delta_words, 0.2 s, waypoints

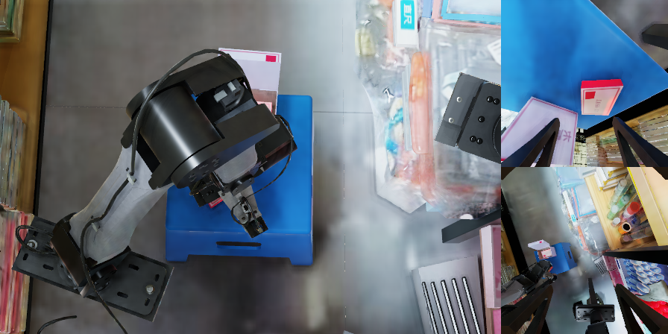R 263 676 209, 16 89 43, 94 0 -35, 92. L -41 1136 266, -10 97 24, -87 4 -49, 77. Camera 1459, 1 97 23, 100 -1 0

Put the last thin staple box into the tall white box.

R right 0 L left 9 down 4 near 8 tipnear 1 tipleft 1 open 1
